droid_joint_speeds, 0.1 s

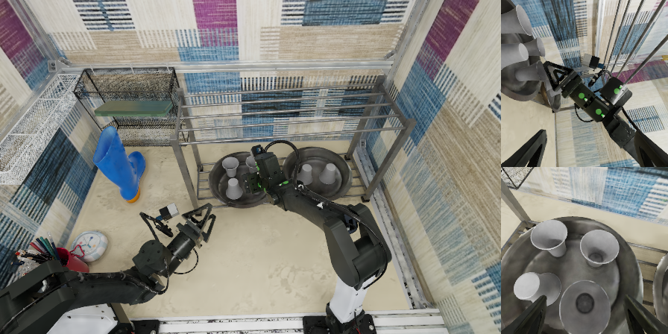R joints 28 101 68 -5 7 5, 451 -88 146, 74 26 -62, 33 -94 0, 80. L joints -49 76 14 70 -11 -80, 262 53 218, 78 -61 12, -17 -3 98, 87. Camera -111 -64 885, 63 0 -78, -2 -100 -1

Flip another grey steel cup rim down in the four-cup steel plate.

[0.01, 0.07, -0.06, 0.12, 0.02, -0.01, 0.14, 0.00, 0.00, 0.00, 0.00, 0.00, 0.00, 0.07]
